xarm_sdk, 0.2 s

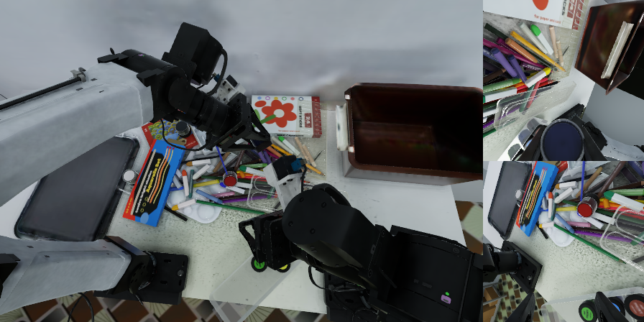R 99 -1 141, 24 64 -73, 35 -76 -55, 59. L 257 6 147, -2 -73 -68, 19 -68 71, 33. Camera 50 2 557, 36 8 -93, 8 -100 -5
right.set_servo_cartesian([99.0, -1.3, 140.6, -142.8, -24.0, 7.7])
right.set_gripper_position(530)
left.set_servo_cartesian([256.7, 6.2, 147.4, 133.9, 8.9, 6.5])
left.set_gripper_position(298)

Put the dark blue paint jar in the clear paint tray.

right.set_servo_cartesian([128.7, -0.2, 188.6, -118.9, -23.1, -13.0])
right.set_gripper_position(536)
left.set_servo_cartesian([215.1, 13.9, 174.6, 131.5, 32.8, 14.3])
left.set_gripper_position(206)
